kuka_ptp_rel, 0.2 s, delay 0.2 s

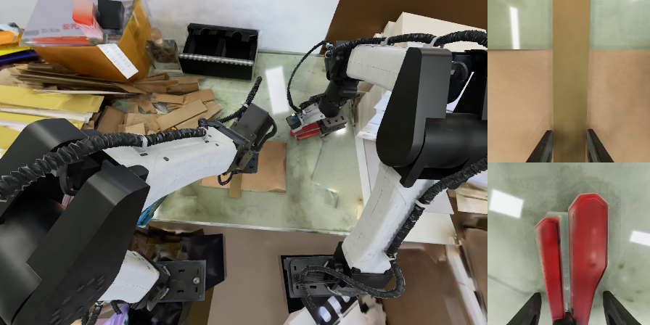R joints -4 123 87 -54 0 -111, 395 -228 13, 0 -1 -100, 96 30 -1, 59. L joints -38 100 52 -25 -10 -30, 289 13 17, 33 -3 -94, -11 -99 0, 31. Camera 52 8 569, 39 -2 -92, -3 -100 0

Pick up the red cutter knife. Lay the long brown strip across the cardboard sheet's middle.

R: PTP_REL {A1 -0.03, A2 -1.12, A3 2.41, A4 -3.91, A5 -0.05, A6 2.04}
R: GRIP(59.7)
L: PTP_REL {A1 1.81, A2 -3.21, A3 -0.74, A4 1.18, A5 5.83, A6 1.47}
L: GRIP(43.7)
